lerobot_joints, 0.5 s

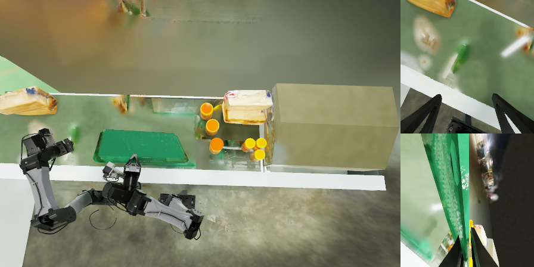R joints 69 60 72 -52 58 -34, 217 -54 340, 93 8 -36, 36 -31 88, 12. L joints 26 74 74 -64 1 0, 265 363 207, 39 19 -90, 44 -90 0, 92. Camera 138 -340 1262, 22 0 -98, 5 -100 1
{"right_j1.pos": 68.8, "right_j2.pos": 59.9, "right_j3.pos": 71.7, "right_j4.pos": -52.0, "right_j5.pos": 57.9, "right_j6.pos": -34.1, "right_grip.pos": 13, "left_j1.pos": 26.3, "left_j2.pos": 73.6, "left_j3.pos": 74.1, "left_j4.pos": -64.4, "left_j5.pos": 0.9, "left_j6.pos": -0.2, "left_grip.pos": 100}

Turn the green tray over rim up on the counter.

{"right_j1.pos": 61.0, "right_j2.pos": 56.6, "right_j3.pos": 74.5, "right_j4.pos": -45.1, "right_j5.pos": 47.6, "right_j6.pos": 7.6, "right_grip.pos": 0, "left_j1.pos": 34.7, "left_j2.pos": 73.1, "left_j3.pos": 77.0, "left_j4.pos": -61.4, "left_j5.pos": 3.3, "left_j6.pos": 4.0, "left_grip.pos": 100}
